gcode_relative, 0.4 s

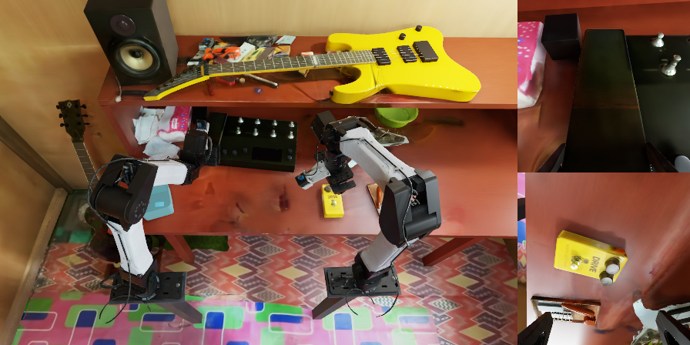R 277 -241 132, 5 -15 -99, 95 31 0, 94. L 453 158 62, 78 -12 -62, -15 -99 0, 68. Camera -184 -4 958, 51 -1 -86, -3 -100 0

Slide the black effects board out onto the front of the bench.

T1 G91 G1 X0.0 Y0.0 Z0.0 A0.0 B0.0 C0.0 S94.4
T2 G91 G1 X-41.7 Y5.9 Z-0.2 A0.1 B0.2 C-4.4 S27.0
